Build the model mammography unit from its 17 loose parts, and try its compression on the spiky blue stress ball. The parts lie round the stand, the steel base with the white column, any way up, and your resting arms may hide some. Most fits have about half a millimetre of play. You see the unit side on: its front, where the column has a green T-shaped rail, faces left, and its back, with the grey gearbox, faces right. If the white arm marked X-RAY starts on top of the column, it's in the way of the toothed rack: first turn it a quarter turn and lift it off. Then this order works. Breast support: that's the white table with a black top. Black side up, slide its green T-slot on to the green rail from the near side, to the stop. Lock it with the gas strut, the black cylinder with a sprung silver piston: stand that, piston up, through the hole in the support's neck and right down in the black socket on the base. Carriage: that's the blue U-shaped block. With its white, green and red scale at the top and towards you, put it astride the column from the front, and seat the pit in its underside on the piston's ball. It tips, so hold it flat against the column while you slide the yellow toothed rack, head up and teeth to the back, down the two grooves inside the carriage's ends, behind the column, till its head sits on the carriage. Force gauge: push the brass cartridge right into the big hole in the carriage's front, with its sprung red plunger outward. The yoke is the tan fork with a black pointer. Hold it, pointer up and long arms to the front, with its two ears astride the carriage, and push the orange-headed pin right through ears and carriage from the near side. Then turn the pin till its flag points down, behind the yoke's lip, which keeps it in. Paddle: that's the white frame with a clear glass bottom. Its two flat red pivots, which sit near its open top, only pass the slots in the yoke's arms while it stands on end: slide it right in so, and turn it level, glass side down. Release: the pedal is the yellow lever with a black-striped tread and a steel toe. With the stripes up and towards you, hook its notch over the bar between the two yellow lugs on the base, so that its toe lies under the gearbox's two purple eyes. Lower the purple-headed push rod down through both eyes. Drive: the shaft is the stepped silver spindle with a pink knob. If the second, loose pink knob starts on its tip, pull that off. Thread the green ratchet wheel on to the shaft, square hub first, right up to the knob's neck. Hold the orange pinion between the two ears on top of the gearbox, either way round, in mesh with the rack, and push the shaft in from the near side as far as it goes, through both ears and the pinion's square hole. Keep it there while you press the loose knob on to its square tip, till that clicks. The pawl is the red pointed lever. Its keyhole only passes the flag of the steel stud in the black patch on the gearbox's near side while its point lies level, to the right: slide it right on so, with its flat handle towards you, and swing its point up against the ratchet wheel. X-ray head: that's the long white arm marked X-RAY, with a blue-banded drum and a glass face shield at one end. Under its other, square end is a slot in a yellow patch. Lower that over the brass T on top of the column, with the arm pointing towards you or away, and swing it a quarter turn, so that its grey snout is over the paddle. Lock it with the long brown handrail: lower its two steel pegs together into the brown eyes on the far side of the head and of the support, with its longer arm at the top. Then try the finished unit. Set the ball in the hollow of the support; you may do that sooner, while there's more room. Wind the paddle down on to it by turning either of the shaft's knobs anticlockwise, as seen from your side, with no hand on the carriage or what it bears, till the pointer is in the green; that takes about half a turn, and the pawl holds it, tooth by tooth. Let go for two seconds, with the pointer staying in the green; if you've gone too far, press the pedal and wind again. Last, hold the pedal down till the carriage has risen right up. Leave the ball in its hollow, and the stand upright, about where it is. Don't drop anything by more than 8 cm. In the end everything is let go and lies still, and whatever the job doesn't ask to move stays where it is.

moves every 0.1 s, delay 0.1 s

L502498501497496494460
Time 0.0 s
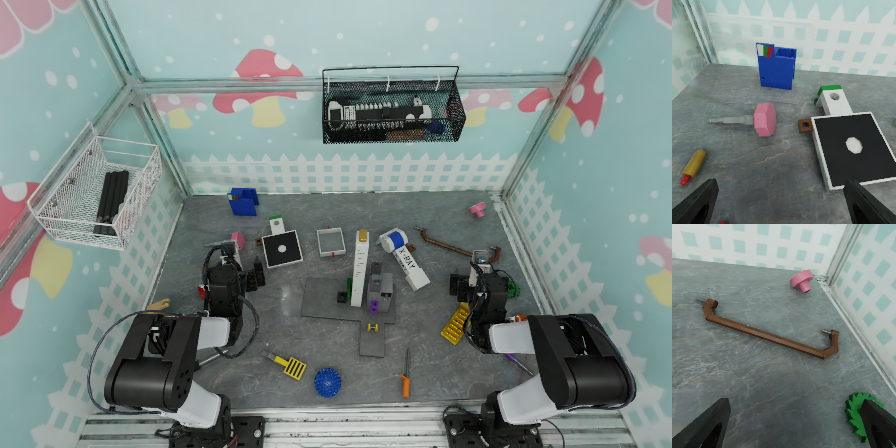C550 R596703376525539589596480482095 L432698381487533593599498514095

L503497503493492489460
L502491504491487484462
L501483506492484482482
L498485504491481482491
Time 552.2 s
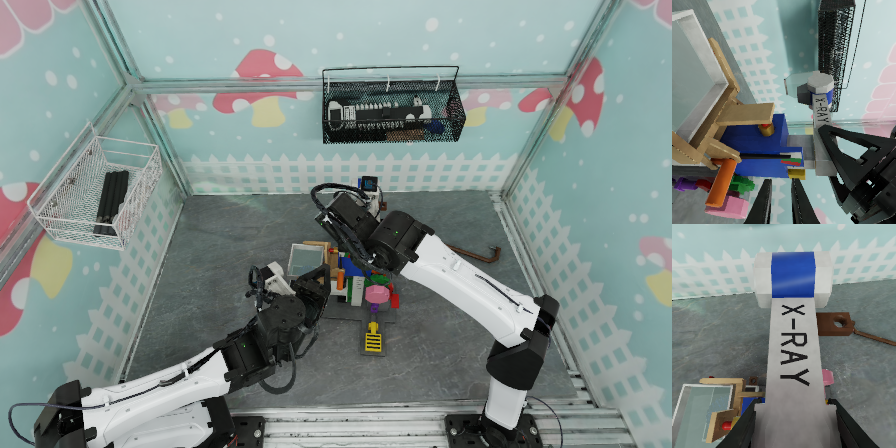C550 R514645368504562578600502493048 L493654347537516592518402510017

R500499501500490499500
R499499501499486499500
R497499499498483499500
R496499499498482498500
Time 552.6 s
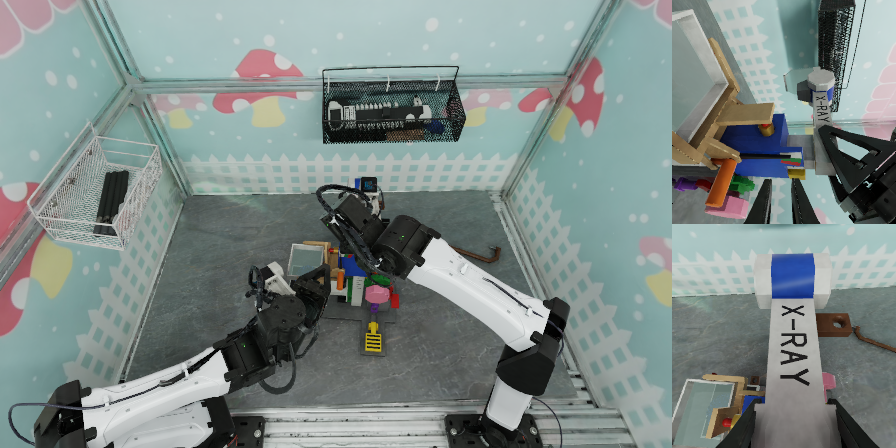C550 R514645369499561579600502501048 L493654347537516592518402510017

R496499499498481499500
R496499499498481499500
R496499499498480499500
R496499498498480499500
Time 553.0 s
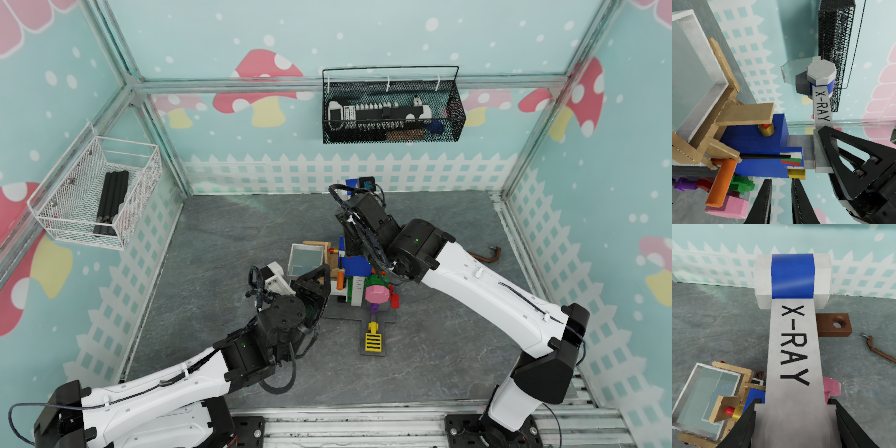C550 R513645369486561578599501516048 L493654347537516592518402510017

R496499498498480499500
R497499498498484499500
R498499498498489499500
R498499498498493500500
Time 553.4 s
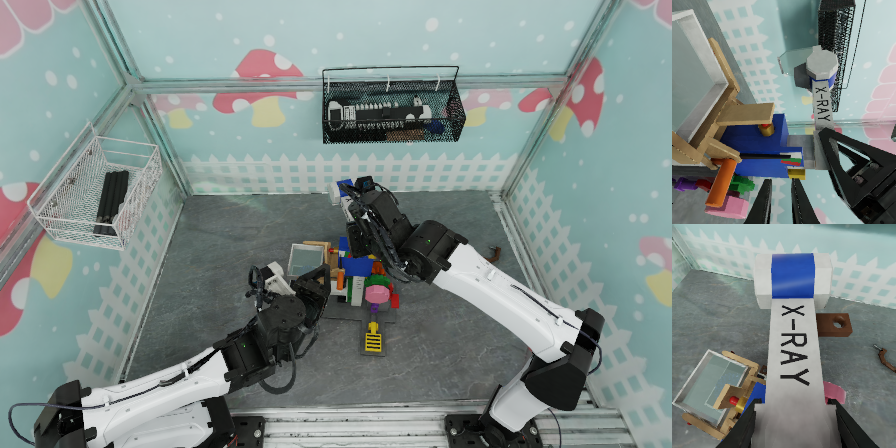C550 R512645368476562575595500530048 L493654347537516592518402510017

R499499498498495501500
R499499498498495501500
R499499498498496501500
R499499498498496501500
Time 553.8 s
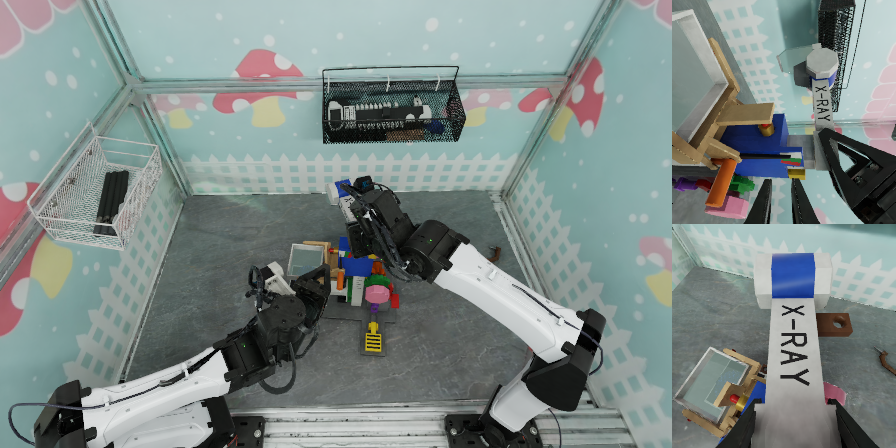C550 R512645368474562574594500533048 L493654347537516592518402510017

hold
hold
hold
hold
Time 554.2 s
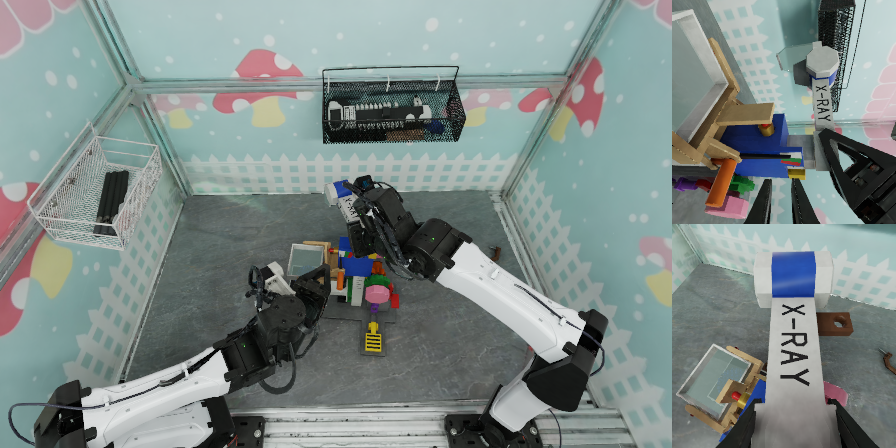C550 R512645368472563573593501535048 L493654347537516592518402510017

hold
R499499499501494500507
R498499498501487500500
R497500498501482500500
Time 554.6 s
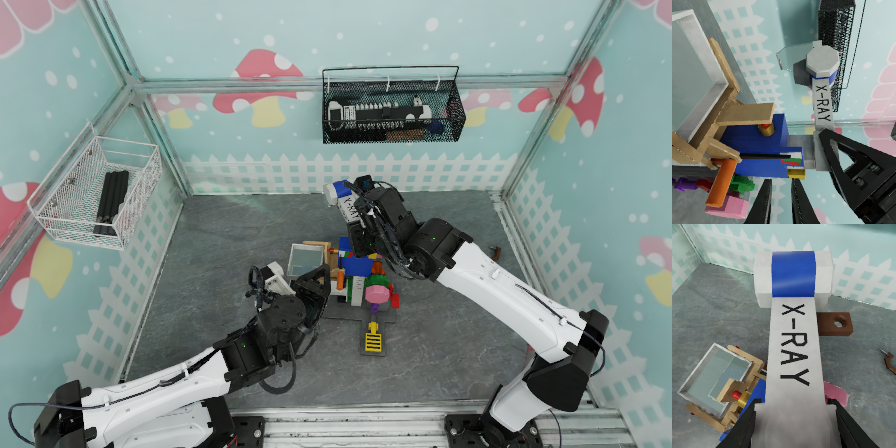C550 R512645368470563572592501538048 L493654347537516592518402510017

R496500498502479499500
R496500498502479499500
R496500497502478499500
R496500497502478499500
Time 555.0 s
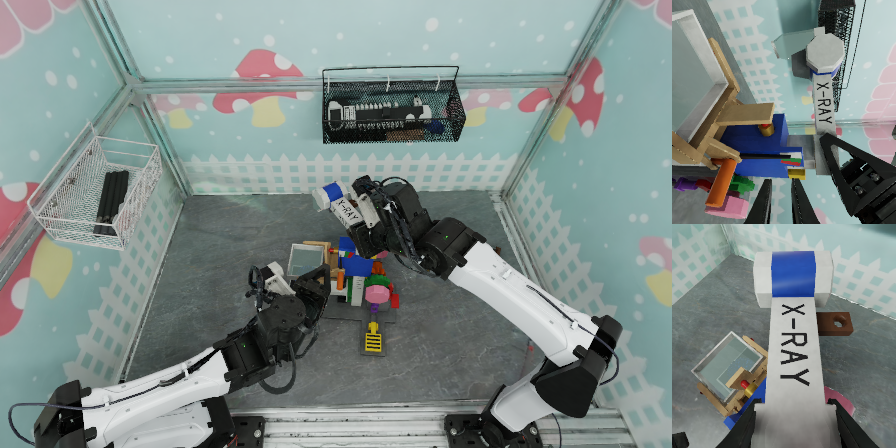C550 R511645368455563564583502556048 L493654347537516592518402510017

R496500497501478499500
R496500497501477499500
R496500496502477499500
R496500496502477499500
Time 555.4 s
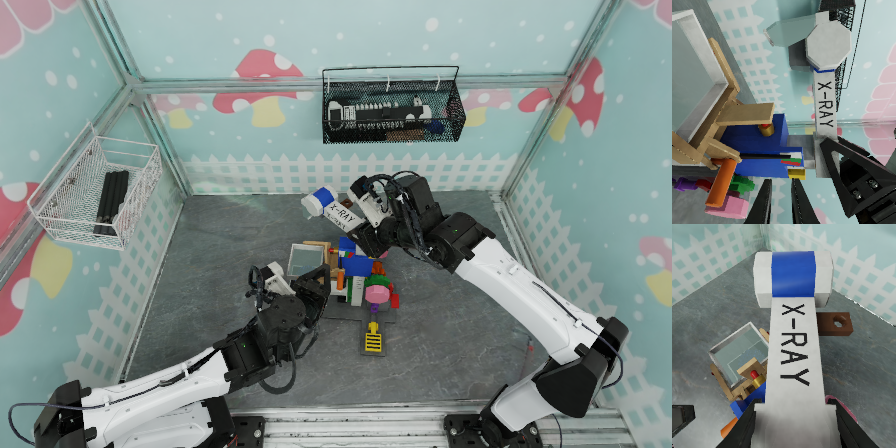C550 R510645367442562553569502573048 L493654347537516592518402510017

R496500496501477499500
R496500496501477499500
R497500496500476499500
R497500495500476499500
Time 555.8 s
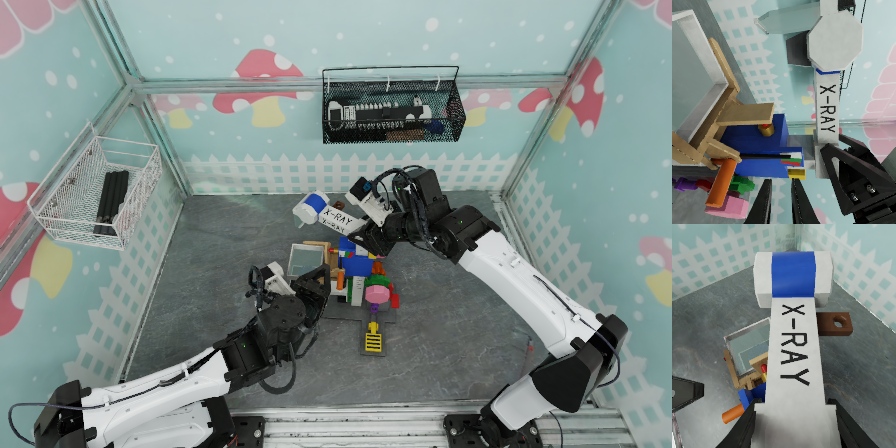C550 R509645366432562540551501586048 L493654347537516592518402510017

R497500496500476499500
R498500496500476499500
R498500495500476499500
R498500495500475500500
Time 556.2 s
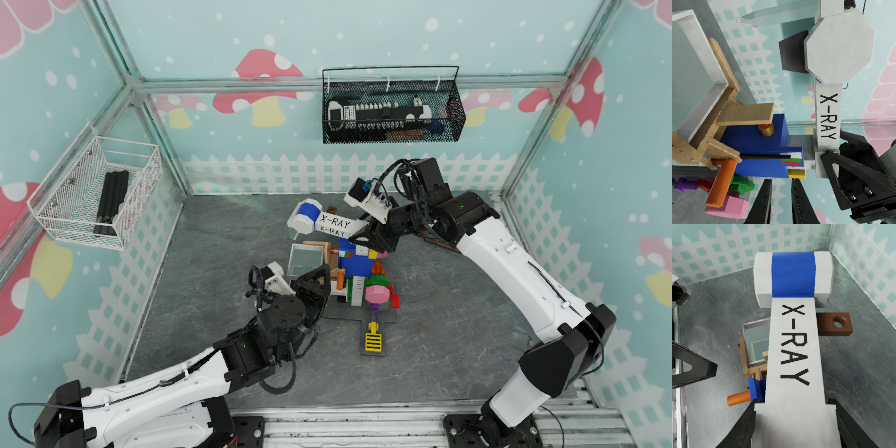C550 R508645365426563524532500595048 L493654347537516592518402510017

R498500495500475501500
R498500496500481502500
R499500497500487502500
R499499499500492502500
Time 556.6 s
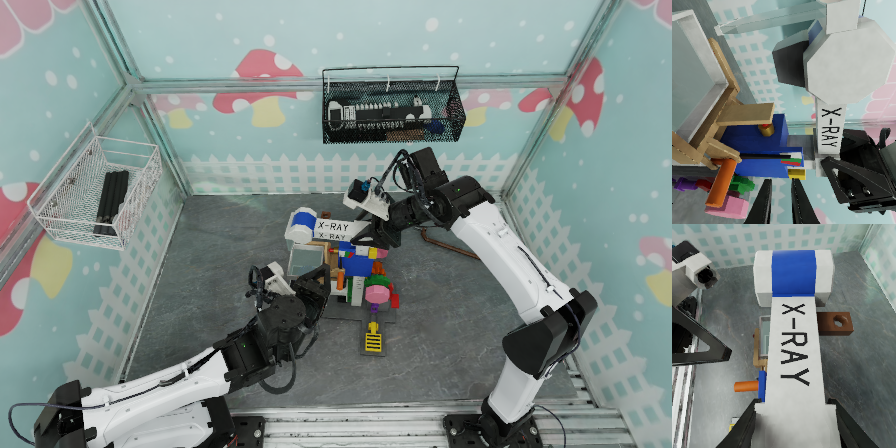C550 R508645363424564510514500599048 L493654347537516592518402510017

R499499499500494502500
R499499500500495502500
R499500500500496502500
R499499500500496502500
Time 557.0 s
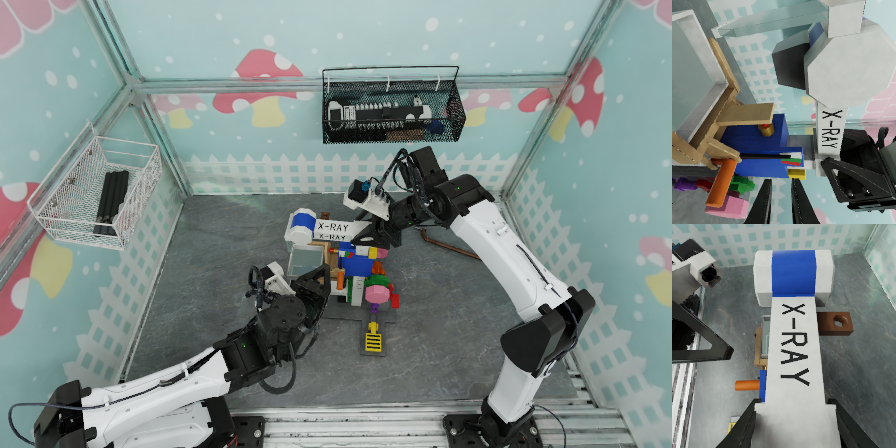C550 R508645363423564509512500599048 L493654347537516592518402510017

R500500499500495501500
R501500499500496499500
R501499498501495499500
R501499498501493499500
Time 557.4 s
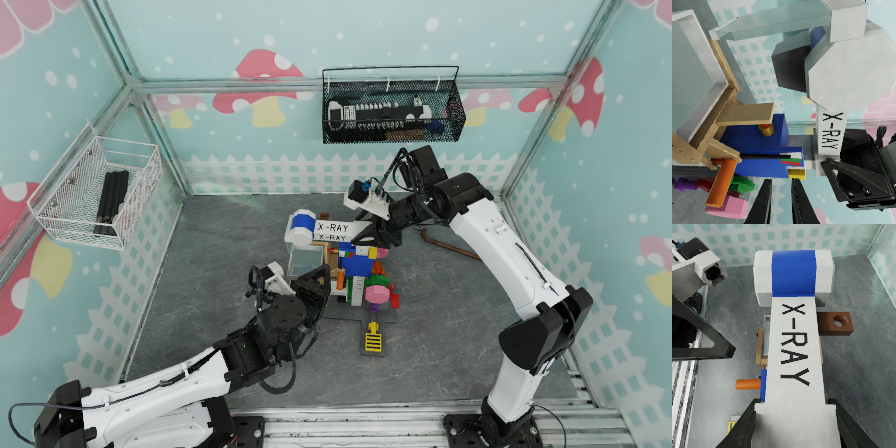C550 R508645363423564507509500600048 L493654347537516592518402510017

R501499498501494500500
R501499498501495500500
R501499499501497500500
hold
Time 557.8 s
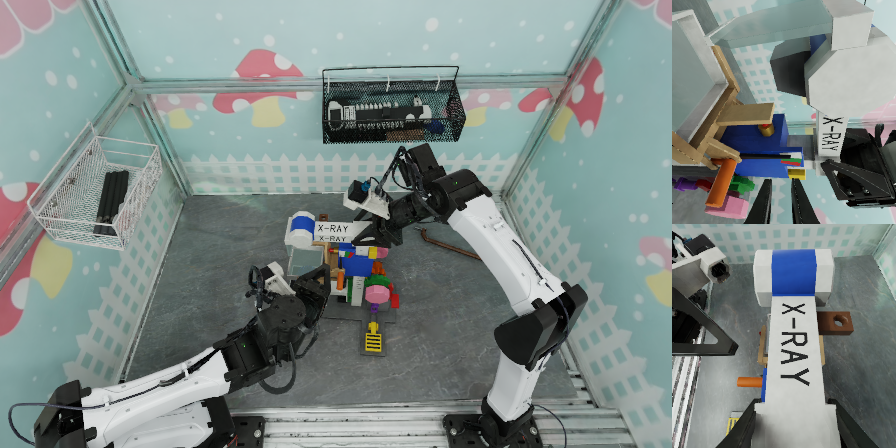C550 R508645363423564504505500600048 L493654347537516592518402510017

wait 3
R500499499500500500500
R499500499500502500500
R499499499500503500500
R500499500501505500500
R500499500501505500500
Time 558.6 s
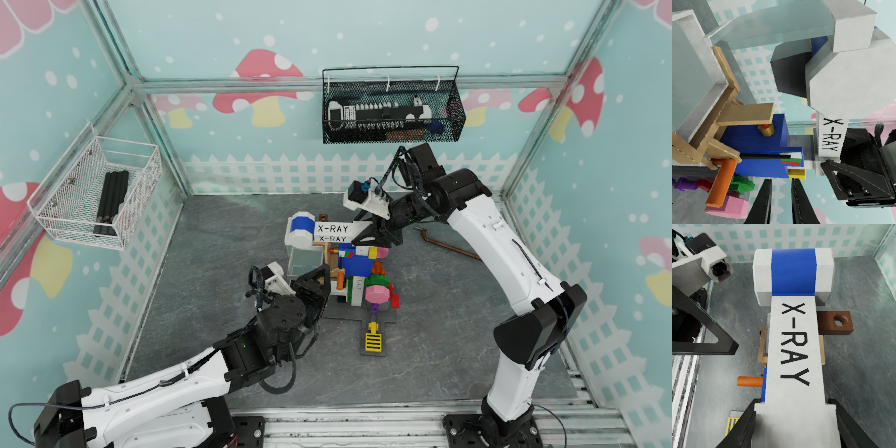C550 R508645363423564504505500600048 L493654347537516592518402510017

R499499500500504500500
R500499500500504499500
R500499500500504499500
R500499500500503499500
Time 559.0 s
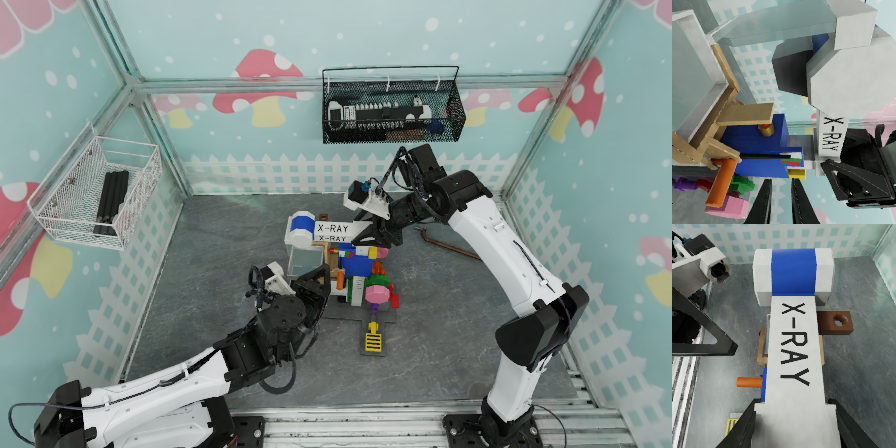C550 R508645363423564505506500600048 L493654347537516592518402510017

hold
hold
hold
hold
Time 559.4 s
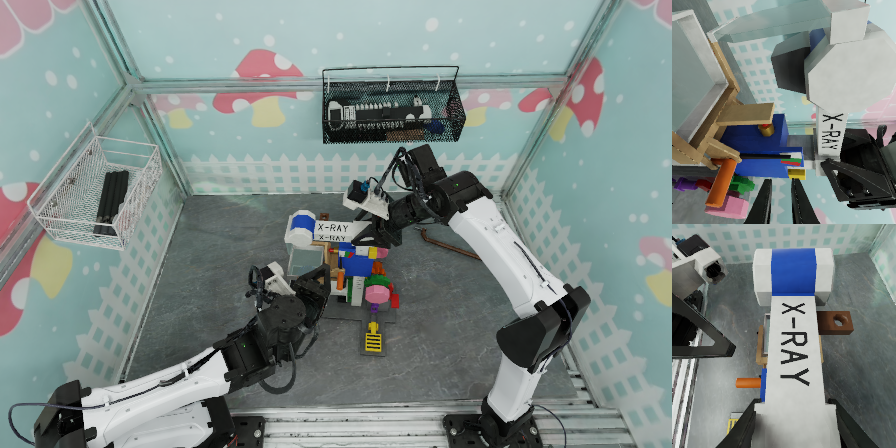C550 R508645363424565507509500600048 L493654347537516592518402510017

hold
hold
R500499499501501500500
R500499499
hold
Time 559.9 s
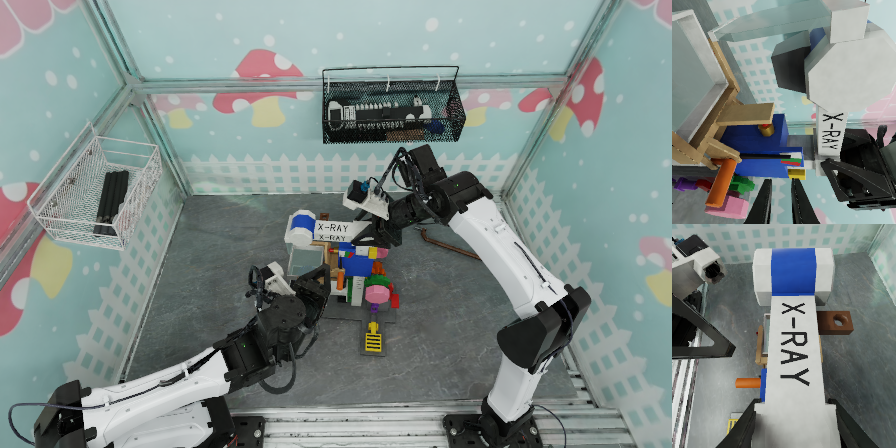C550 R508645363424565507509500600048 L493654347537516592518402510017

hold
hold
hold
R500500499500501500514
R500500499500501500512
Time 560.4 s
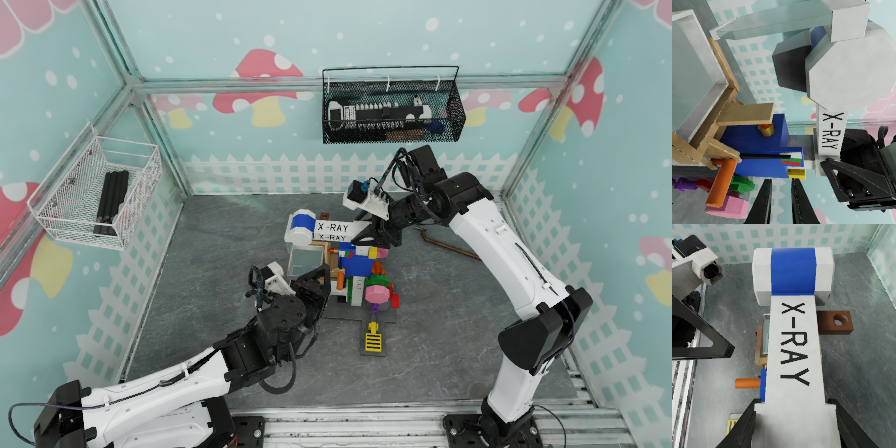C550 R508645363424565509510499599050 L493654347537516592518402510017

R499503500499500500506
R496517504494500498500
R494526508491500497500
R494524507492500497500
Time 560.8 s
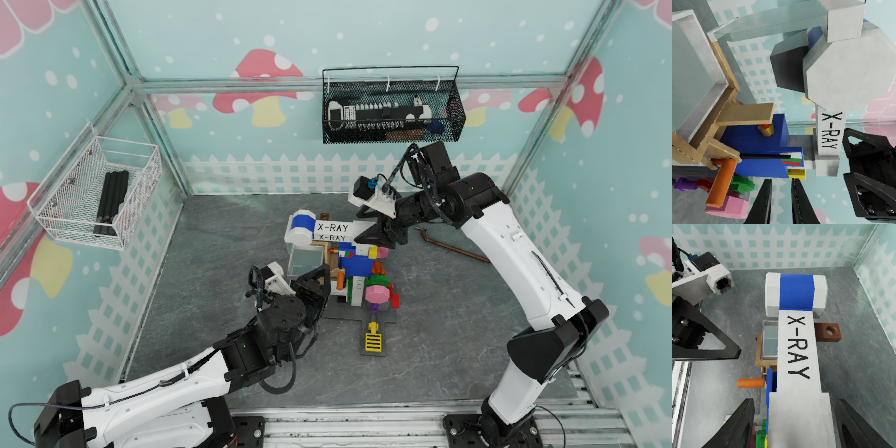C550 R510639362423562513511493599060 L493654347537516592518402510017

R496517503494500498500
R498508499496500500500
R500501497
R500499498
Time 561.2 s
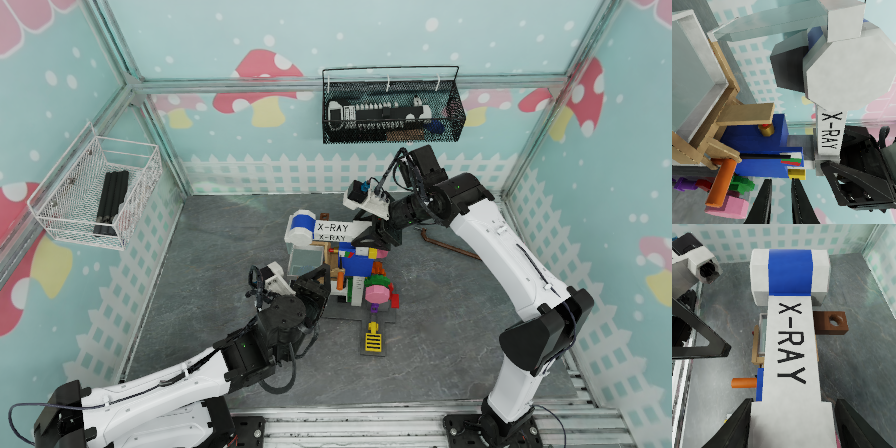C550 R508645364425565510511498599060 L493654347537516592518402510017

R500497498
R500497498
R500497498
R500498498
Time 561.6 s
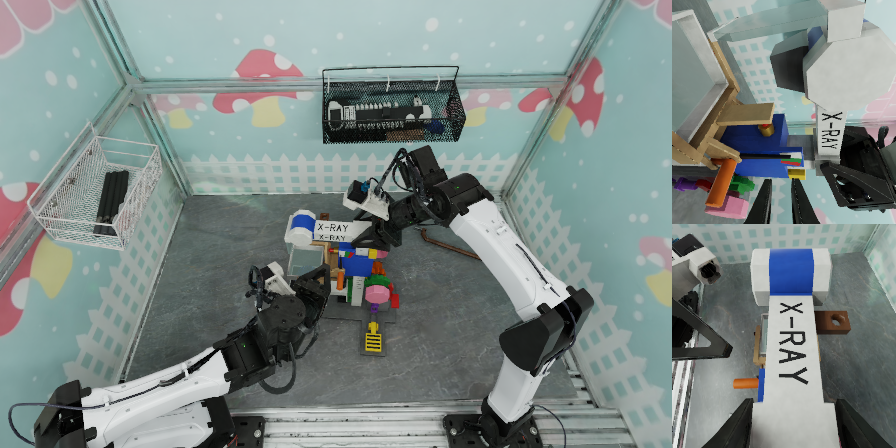C550 R508645363424565509511499599059 L493654347537516592518402510017

R500498499
R500498499
R500498499
R501498499
R501498500
R513490499
R525482497500500500500
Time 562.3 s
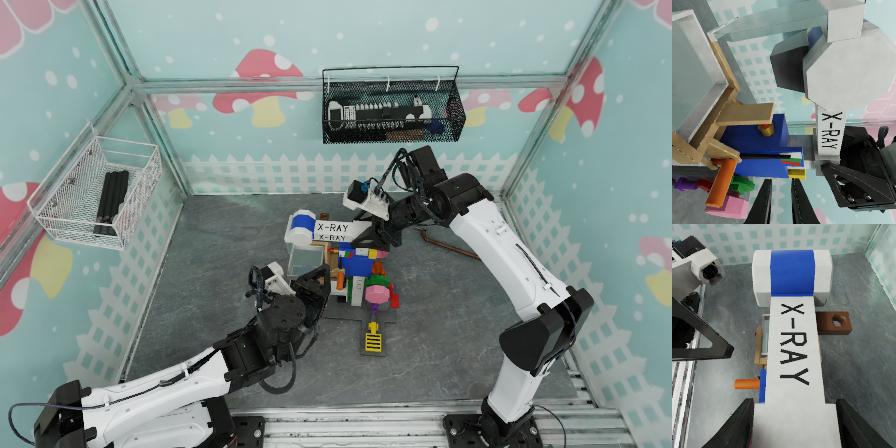C550 R508645363424564508511500599059 L493654347537516592518402510017

R539476500498505500476
R546473502496509500476
R548480508494516500487
R559479514492523500488
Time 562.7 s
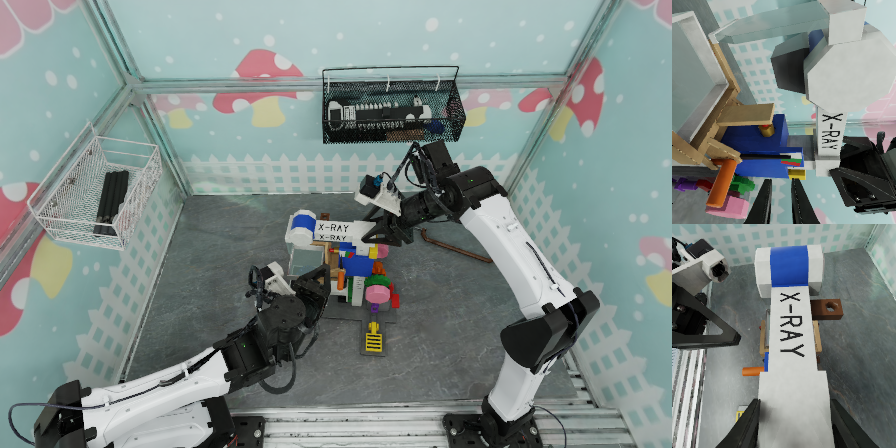C550 R514643363424564506511504599048 L493654347537516592518402510017

R568479518490531500488
R574479520487537500488
R576482520483542500490
R576484518481545501490
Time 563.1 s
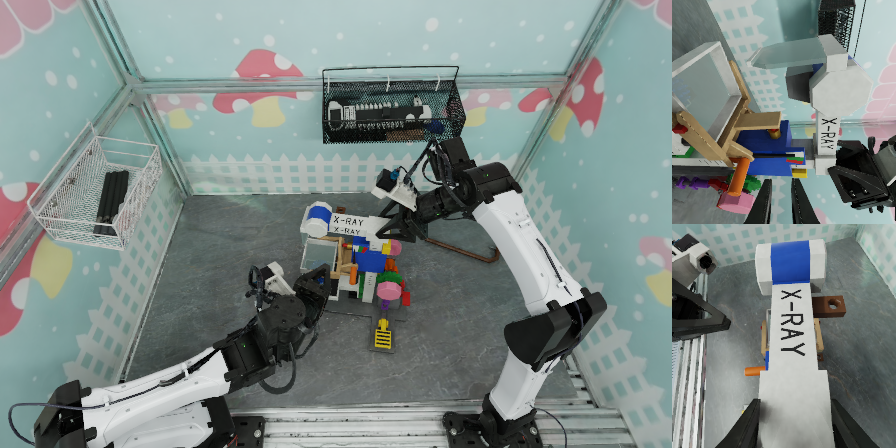C550 R524643367425565511521509597048 L493654347537516592518402510017

R571487516479545502490
R566491513477545504490
R500500500500500500490
R500500500500500500490
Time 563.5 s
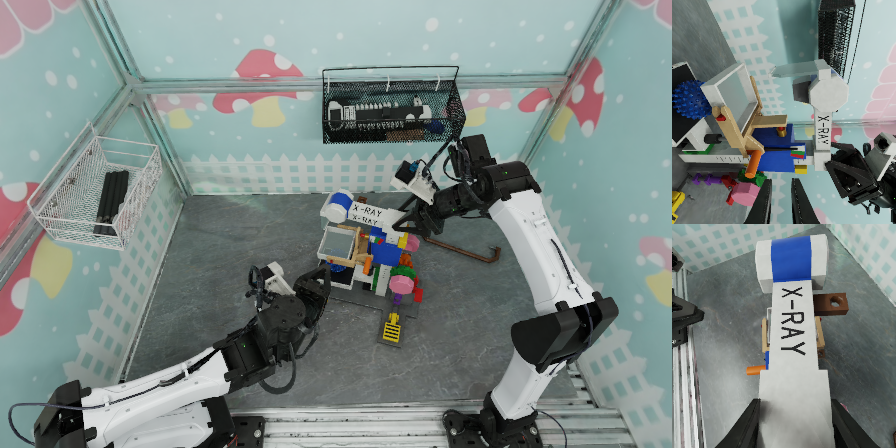C550 R532643371428567519535511593049 L493654347537516592518402510017

R500500498
R502500502
R502500501
R502500501
